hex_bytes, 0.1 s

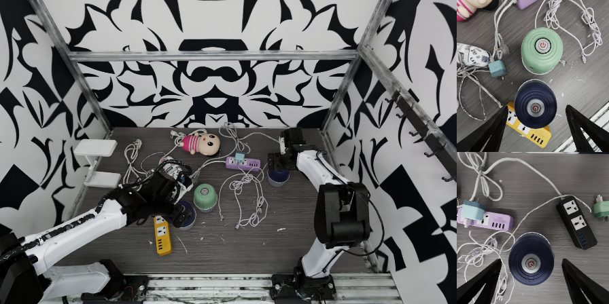R 222 754 547, -3 88 48, 100 0 6, 90. L -168 750 352, 31 88 37, 77 0 -64, 90. Camera 883, 0 78 63, 100 -1 0

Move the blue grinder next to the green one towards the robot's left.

7EA8008248008008000007ED801822800800800000
